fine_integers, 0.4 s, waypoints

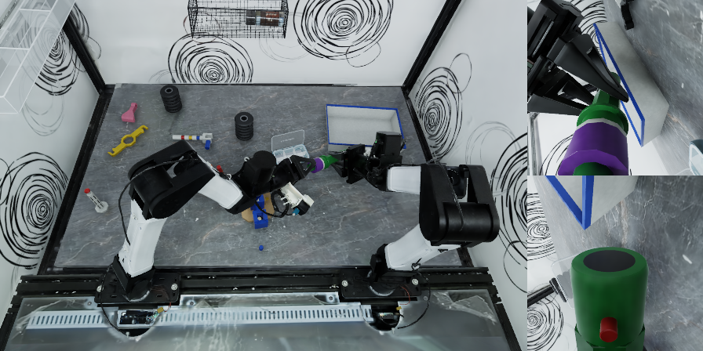R 350 -224 88, 63 56 -54, -59 -11 -80, 26. L 303 -135 109, 48 -85 -23, 16 34 -92, 55. Camera -196 20 860, 53 -4 -85, -3 -100 3
34956,-22382,8837,-18037,11751,-3103,2590,30295,-13461,10916,-2081,21267,-15451,5487

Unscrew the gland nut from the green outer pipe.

35421,-23280,8538,-18163,12103,-3637,1346,29794,-13272,11529,-1827,21241,-15549,5596
